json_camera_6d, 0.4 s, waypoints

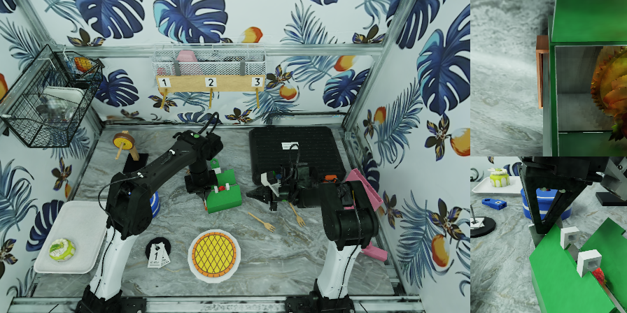R 52 130 909, -99 5 11, 3 -78 62, 0. L -107 139 917, 6 75 66, 96 -22 17, 3. Camera 898, 0 -63 -78
{"right": {"position": [0.052, 0.130, 0.909], "rotation": [-0.115, -0.621, -0.775, 0.025, -0.782, 0.623], "gripper": 0.000}, "left": {"position": [-0.107, 0.139, 0.917], "rotation": [-0.270, -0.624, 0.733, 0.961, -0.221, 0.166], "gripper": 0.003}}

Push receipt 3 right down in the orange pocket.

{"right": {"position": [0.052, 0.129, 0.909], "rotation": [-0.114, -0.621, -0.775, 0.024, -0.782, 0.623], "gripper": 0.000}, "left": {"position": [-0.106, 0.139, 0.917], "rotation": [-0.270, -0.624, 0.733, 0.961, -0.221, 0.166], "gripper": 0.014}}
